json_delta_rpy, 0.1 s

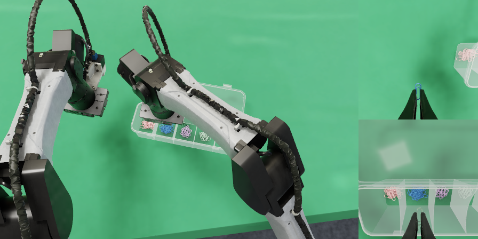R 386 26 84, 15 -7 -99, -32 -95 2, 7. L 417 202 108, 14 -6 -99, -33 -94 1, 7. Camera 63 33 797, 40 -5 -91, -12 -99 0

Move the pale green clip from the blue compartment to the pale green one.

{"right": {"position": {"x": 0.3, "y": 0.1, "z": -0.3}, "grip": 0.00}, "left": {"grip": 0.00}}
